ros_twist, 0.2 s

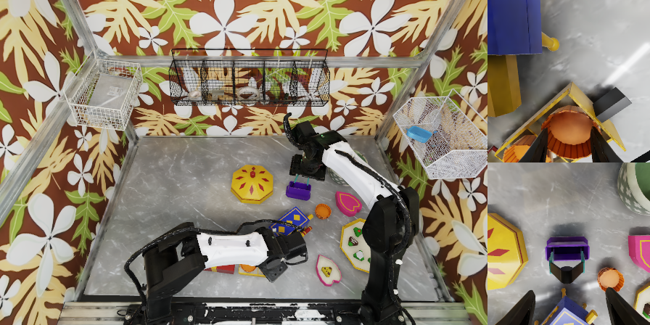R 414 -153 159, 30 -7 -95, -23 -97 0, 67. L 148 -18 30, 18 -7 -98, -77 -63 -9, 42. Camera -117 59 888, 63 0 -78, 0 -100 0

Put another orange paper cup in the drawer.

right_twist: {linear: {x: -0.002, y: -0.001, z: 0.000}, angular: {x: 0.00, y: 0.00, z: 0.00}}
right_gripper: {position: 0.066}
left_twist: {linear: {x: -0.001, y: -0.002, z: 0.003}, angular: {x: 0.01, y: -0.01, z: 0.01}}
left_gripper: {position: 0.036}
